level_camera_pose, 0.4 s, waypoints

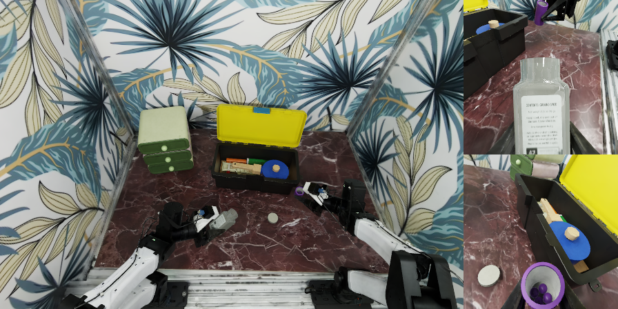R 263 758 409, -76 36 54, 46 -30 84, 32. L -38 777 294, 86 40 31, 36 -5 -93, 45. Camera 904, 1 79 61, 100 -1 0
R566690352424536554546470584032 L490694323586540531536495407045

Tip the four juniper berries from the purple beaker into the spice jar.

R555676350428551547521451585000 L504678320598508516518471406000
